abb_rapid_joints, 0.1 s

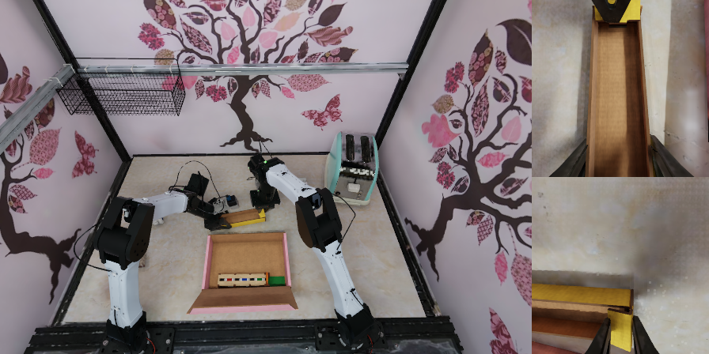R joints 29 138 120 -68 -7 18, 421 -59 36, 2 14 -99, 18 -97 -13, 20. L joints -18 120 76 -25 35 56, 391 74 17, 11 -62 -77, -99 -17 0, 52. Camera -143 -54 879, 65 -2 -76, -3 -100 0
T_ROB_R: MoveAbsJ [28.9,138.0,120.1,-68.1,-6.7,17.9], vmax, fine, tool0;
T_ROB_R: g_MoveTo 20.5;
T_ROB_L: MoveAbsJ [-17.7,119.8,75.6,-25.3,34.5,55.6], vmax, fine, tool0;
T_ROB_L: g_MoveTo 52.3;

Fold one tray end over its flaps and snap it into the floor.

T_ROB_R: MoveAbsJ [29.4,139.5,119.2,-67.8,-5.7,18.8], vmax, fine, tool0;
T_ROB_R: g_MoveTo 18.0;
T_ROB_L: MoveAbsJ [-18.0,119.9,75.8,-26.2,34.2,56.2], vmax, fine, tool0;
T_ROB_L: g_MoveTo 50.4;
